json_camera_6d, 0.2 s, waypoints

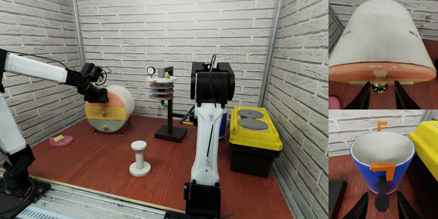R 219 62 859, 42 14 90, 89 15 -44, 45. L -315 -46 913, 10 28 95, 99 2 -11, 38. Camera 462, 0 -95 -32
{"right": {"position": [0.219, 0.062, 0.859], "rotation": [0.194, -0.979, 0.062, 0.887, 0.148, -0.438], "gripper": 0.045}, "left": {"position": [-0.315, -0.046, 0.913], "rotation": [0.053, -0.958, 0.280, 0.994, 0.024, -0.108], "gripper": 0.038}}

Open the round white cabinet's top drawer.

{"right": {"position": [0.219, 0.062, 0.859], "rotation": [0.194, -0.979, 0.062, 0.886, 0.148, -0.438], "gripper": 0.045}, "left": {"position": [-0.317, -0.048, 0.918], "rotation": [0.066, -0.959, 0.277, 0.993, 0.035, -0.116], "gripper": 0.038}}
